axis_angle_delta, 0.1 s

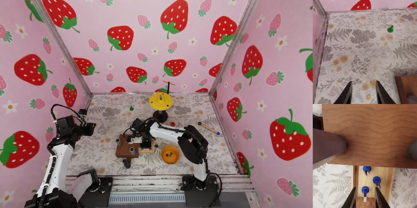R 211 26 73, -1 22 -98, 100 1 -1, 29. L 289 346 205, 75 -7 -66, -9 -100 0, 37. Camera -126 -56 898, 64 0 -77, -1 -100 -1

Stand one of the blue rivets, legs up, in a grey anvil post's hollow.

right position: 0.3 1.1 0.6; rotation: 0.84 -0.40 -0.36 2.4; gripper: 2.8
left gripper: 3.8
